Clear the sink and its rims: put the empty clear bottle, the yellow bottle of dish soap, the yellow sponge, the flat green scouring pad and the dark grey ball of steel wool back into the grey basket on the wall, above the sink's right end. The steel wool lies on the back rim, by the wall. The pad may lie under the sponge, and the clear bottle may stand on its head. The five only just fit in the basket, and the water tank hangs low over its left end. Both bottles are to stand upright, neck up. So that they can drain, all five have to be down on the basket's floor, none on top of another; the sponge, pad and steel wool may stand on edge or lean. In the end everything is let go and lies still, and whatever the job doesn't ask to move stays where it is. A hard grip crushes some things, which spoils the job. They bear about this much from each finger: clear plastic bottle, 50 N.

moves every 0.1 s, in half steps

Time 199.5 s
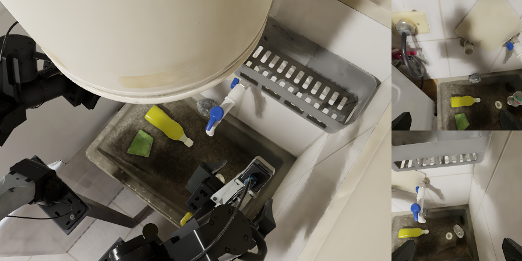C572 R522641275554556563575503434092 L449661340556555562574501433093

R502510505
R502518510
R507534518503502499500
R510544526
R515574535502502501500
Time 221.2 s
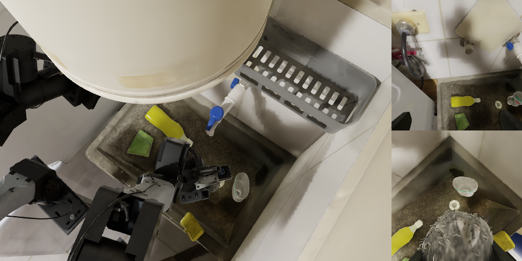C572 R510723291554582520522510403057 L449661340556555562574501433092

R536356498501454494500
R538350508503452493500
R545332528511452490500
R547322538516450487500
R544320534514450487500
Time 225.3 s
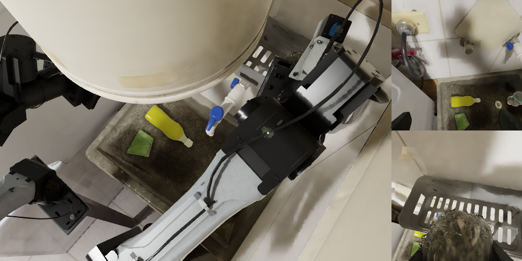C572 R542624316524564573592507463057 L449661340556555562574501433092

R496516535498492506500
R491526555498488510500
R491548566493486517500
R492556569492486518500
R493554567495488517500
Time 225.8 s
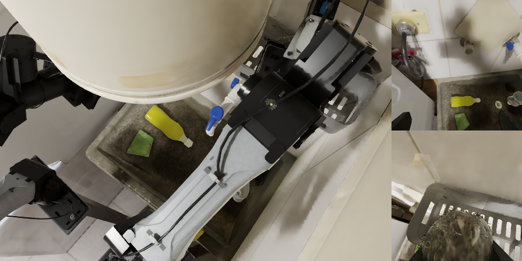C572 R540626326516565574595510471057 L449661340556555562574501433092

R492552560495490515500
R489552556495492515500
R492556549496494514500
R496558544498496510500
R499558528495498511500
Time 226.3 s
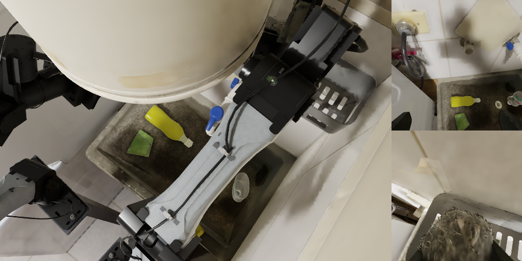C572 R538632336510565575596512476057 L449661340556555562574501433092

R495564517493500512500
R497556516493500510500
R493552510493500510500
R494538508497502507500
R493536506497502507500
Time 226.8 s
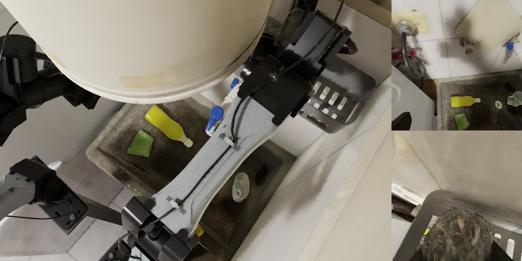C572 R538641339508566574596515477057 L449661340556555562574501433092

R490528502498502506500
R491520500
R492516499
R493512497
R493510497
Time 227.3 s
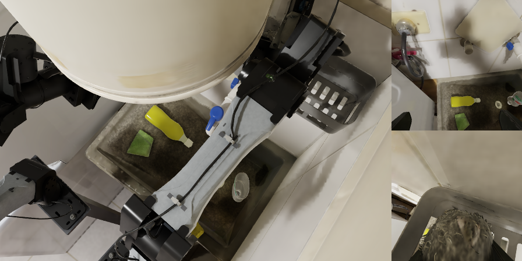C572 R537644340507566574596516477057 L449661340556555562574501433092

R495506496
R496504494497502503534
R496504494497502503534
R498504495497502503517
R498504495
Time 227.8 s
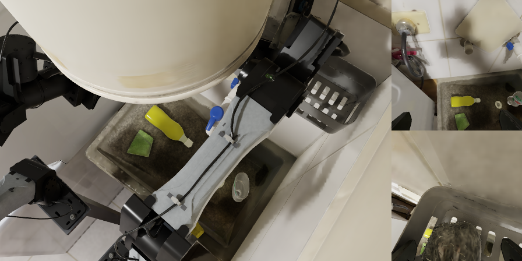C572 R537645340507567574596516477089 L449661340556555562574501433092

R498502495
R499502497
hold
hold
hold
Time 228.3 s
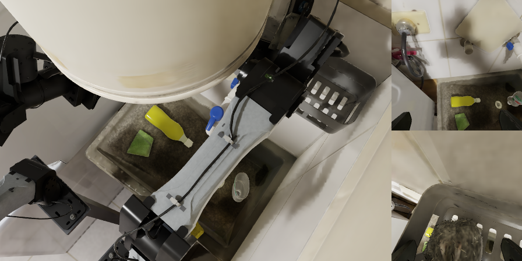C572 R537645340506567574595517476089 L449661340556555562574501433092

hold
hold
hold
hold
hold
hold
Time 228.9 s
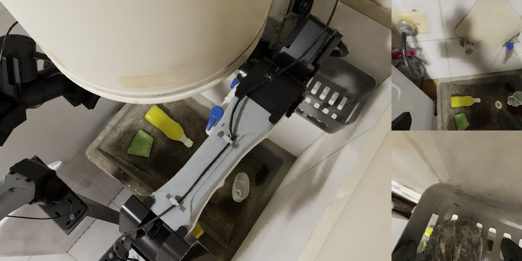C572 R537644340507568573596517476089 L449661340556555562574501433092

hold
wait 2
R502504501
R500494496
R497486488
R494466478499500502500
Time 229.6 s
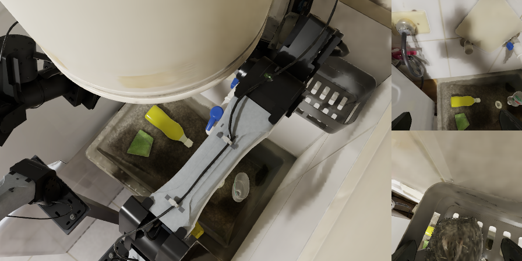C572 R536643339506569572596517476089 L449661340556555562574501433092

R495452472497500501500
R518442469502502494500
R546454465505504489500
R569476447499512487500
R575482432498518484500
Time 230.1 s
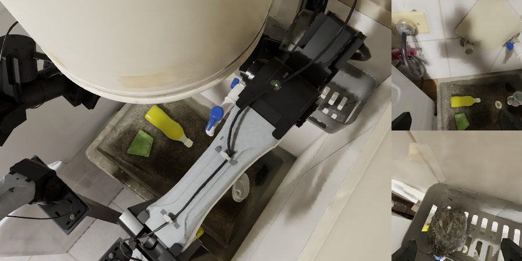C572 R540633331512568573595512473089 L449661340556555562574501433092

R557478409494524480495
R539470386489530476495
R499474371487528475494
R472486368484524476494
R456534381477516483494
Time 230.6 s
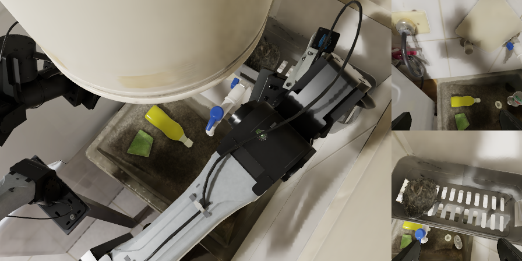C572 R541630310531570564591497459080 L449661340556555562574501433092

R454574395472510488495
R457616409464502493500
R454636419461496494500
R450642430457486492500
R443642436458480491500
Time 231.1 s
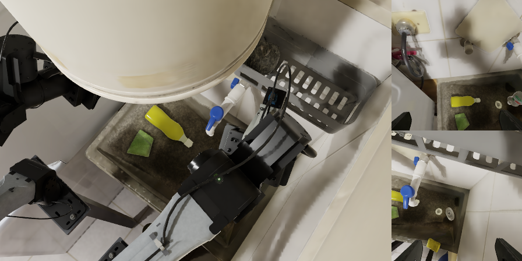C572 R530654293532582547592485463077 L449661340556555562574501433092

R436642446457474488500
R435642450457472488500
R434644452456470490500
R436646452456470490500
R437646455456470490500
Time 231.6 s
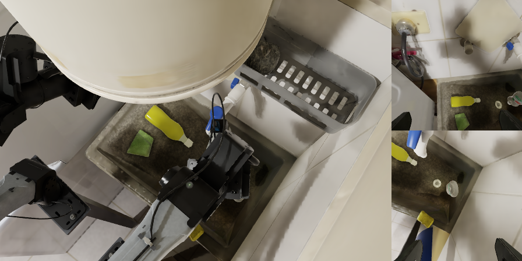C572 R515684286528591529596474490077 L449661340556555562574501433092

R438648456457470488500
R443648460457472488500
R444654463457472488500
R446664464454472491500
R445666461451472492500
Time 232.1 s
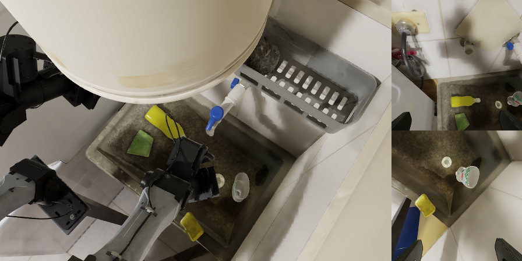C572 R502715284529595513593469521077 L449661340556555562574501433092

R447660455450474494500
R452650451453474493500
R460638448456476492500
R465630445460478491500
R474624445465480491500
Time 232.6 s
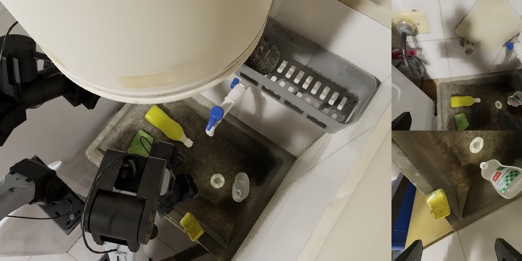C572 R492746279532595493584476548077 L449661340556555562574501433092

R481620448468482493500
R495604456475484493500
R505590463481486494500
R514570458485492495500
R518558449484498497500
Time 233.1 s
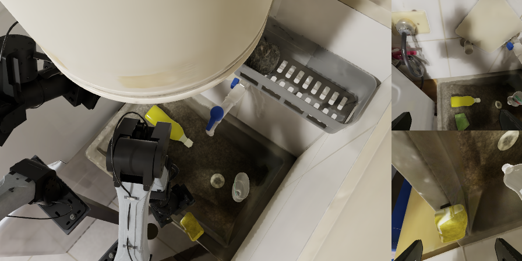C572 R490767274535592484578481559077 L449661340556555562574501433092

R515532456488500497500
R512512466490502498500
R507500479
R506498481
R506498476
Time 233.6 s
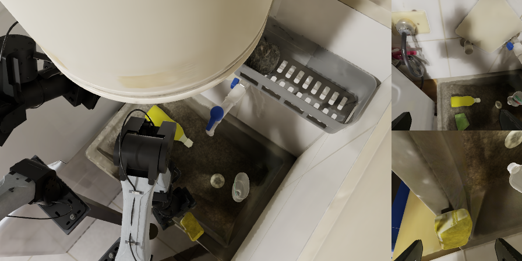C572 R491770272535592483578482560077 L449661340556555562574501433092

R505498474
R503498477
R502500481
R500500485
R499500487
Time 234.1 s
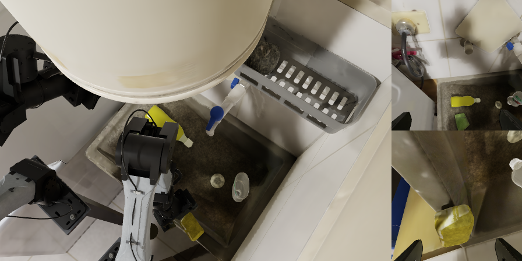C572 R492770271536591481578482559077 L449661340556555562574501433092

R498500495
hold
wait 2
R500498500493500506500
R502498501484500511500
R502496505480500515500
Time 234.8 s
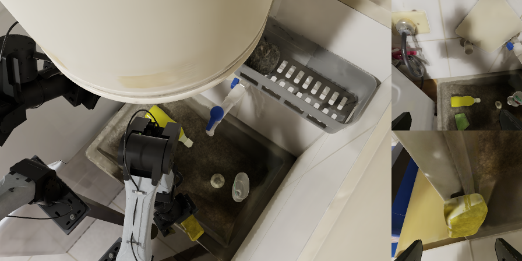C572 R492769266534590471579490560077 L449661340556555562574501433092

R502500525485498520500
R502514520494498515500
R501528513500498511500
R503542497500498509500
R506550492501500507500
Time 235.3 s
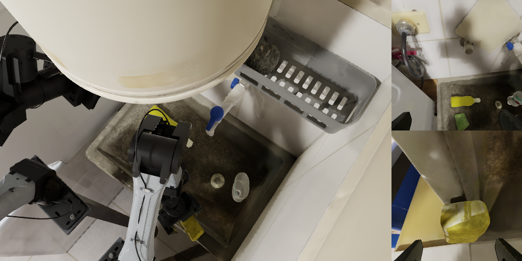C572 R494773265529589465579498561077 L449661340556555562574501433092

R508546497504500506500
R507542499502498505500
R504526506
R502514510
R502506516506498502495
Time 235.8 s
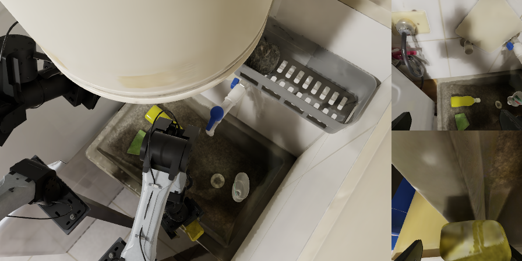C572 R495779263528589464579500561076 L449661340556555562574501433092

R502504516506500502495
R501504513506500502494
R501504513506500502494
R499504513504500502494
R499502508501500503494
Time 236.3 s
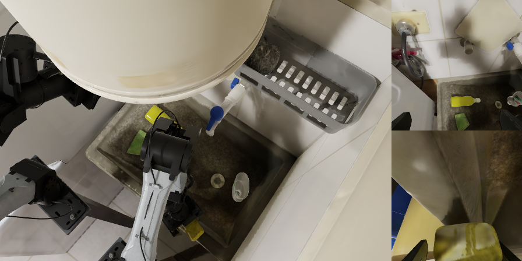C572 R496780265528590466579498562065 L449661340556555562574501433092

R498502506501500503494
R497500501501500503494
R498500499502500501494
R498500499500500500494
R499500502500500500494
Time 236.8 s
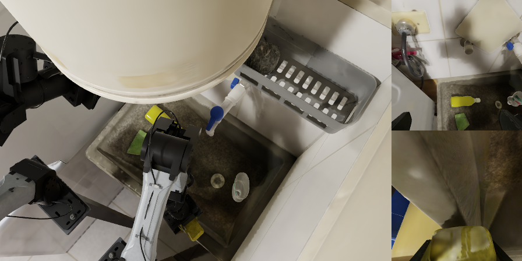C572 R496780265528590467579498562055 L449661340556555562574501433092

R499500502500500500494
R500500500500500500494
R500498500500500500494
R500500500500500500494
R501500503500500500494
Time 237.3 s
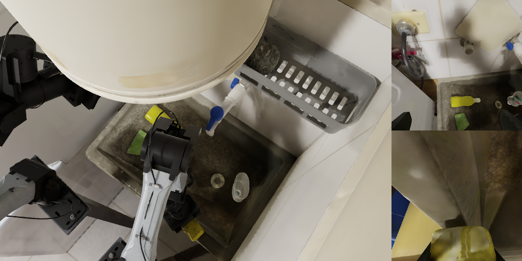C572 R496780265528590467579498562044 L449661340556555562574501433092

R500500500500500500494
R500498500500500500494
R500498500500500500494
R502500501500500500494
R502500501500500500495
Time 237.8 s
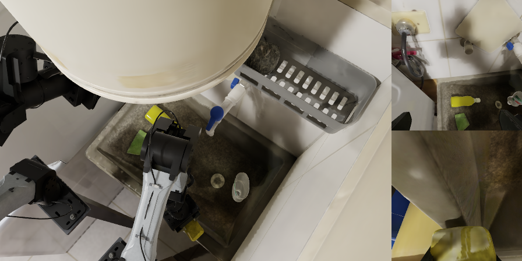C572 R496780265528590467579498562040 L449661340556555562574501433092

R500500500500500500495
R500498500500500500507
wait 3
R502486501
R503474503
R505452504497500501500
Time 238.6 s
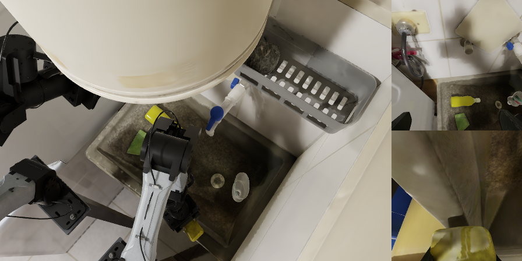C572 R496778265527590466579500562040 L449661340556555562574501433092

R506434507
R514414513506504501500
R519400517513508501500
R529384515520516504500
R532380512526520505500
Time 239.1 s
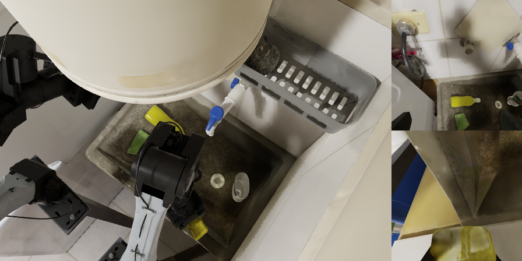C572 R499758266523592468583498556040 L449661340556555562574501433092

R535378509533524505500
R530378506534526506500
R535372515539530506500
R537366525543534506500
R542362538549536504500
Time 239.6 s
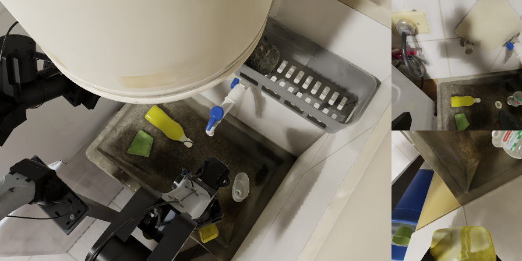C572 R507730265514598484594492533040 L449661340556555562574501433092

R552356555553536499500
R557348569554538495500
R555346570554540495500
R550344570554540495500
R549342569554540497500
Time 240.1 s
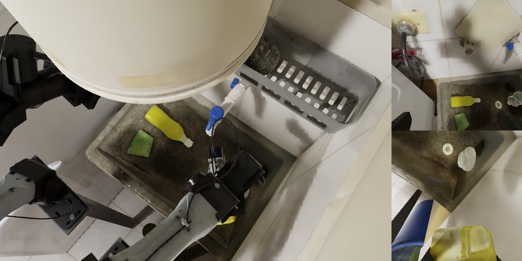C572 R518699275516598512598483506040 L449661340556555562574501433092

R547338568554540497500
R546336566553540499500
R543334562553540499500
R542334560553540499500
R540334559552538501500
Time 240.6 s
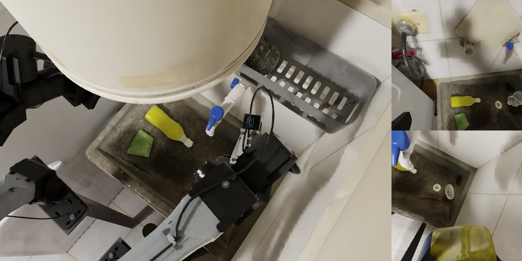C572 R528667286525590537596483477040 L449661340556555562574501433092

R541336557549536502500
R543342558549532502500
R543348558548530501500
R547350562548526501500
R551350568548522499500
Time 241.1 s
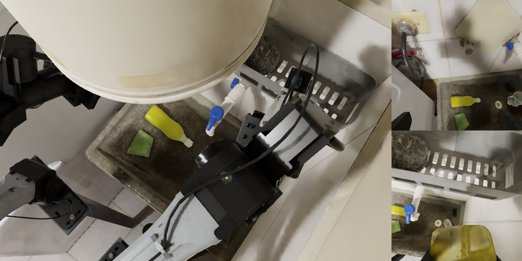C572 R538633298538573557589488455040 L449661340556555562574501433092

R563368586547520497500
R570384600546518494500
R561430611537514496500
R542470614528510501500
R522504601517508505500
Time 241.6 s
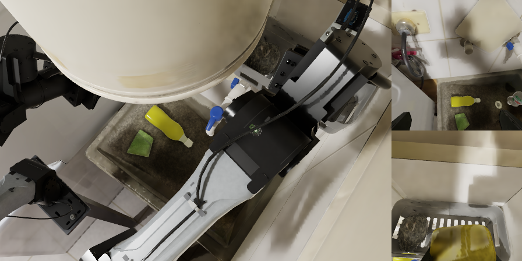C572 R551616318546555570585496447040 L449661340556555562574501433092

R513514586511508505500
R506506551507508503500
R504494526506508501500
R505484509505508498500
R506482507506506496500
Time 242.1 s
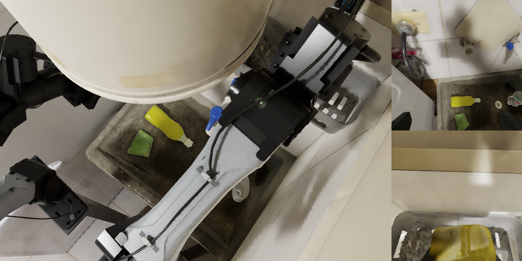C572 R551620326545555570584500446040 L449661340556555562574501433092

R503482508506504496500
R503486508505504498500
R499490506
R502492505
R503500503
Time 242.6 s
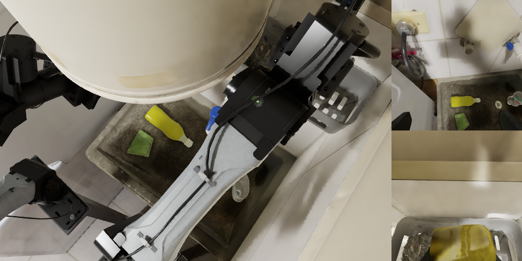C572 R551617327547553571583500444040 L449661340556555562574501433092

R503502503
R501504503
hold
hold
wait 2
R500514509
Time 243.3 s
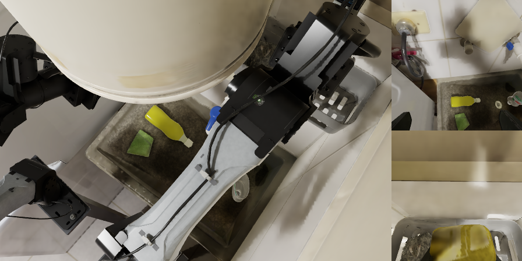C572 R552617327548552571583500444040 L449661340556555562574501433092

R502530520501500503500
R503558529501500507500
R503578529499502513500
R500580524499502513500
R500570520500502511500
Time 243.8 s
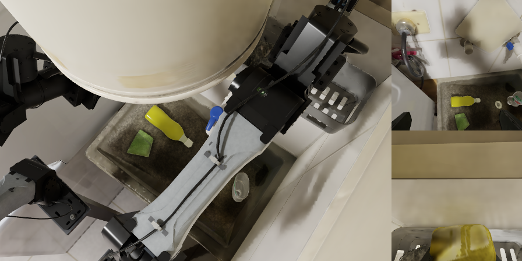C572 R554627335546551573583504445040 L449661340556555562574501433092

R499570513499502508500
R499562506498502506500
R496548498498502506500
R496534494
R496528494
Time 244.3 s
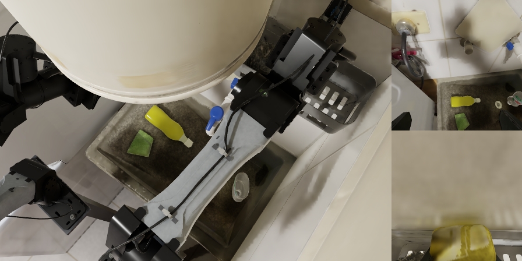C572 R555638338545552572583506444040 L449661340556555562574501433092

R494528493
R495520491
R493516491
R493516491
R493518491
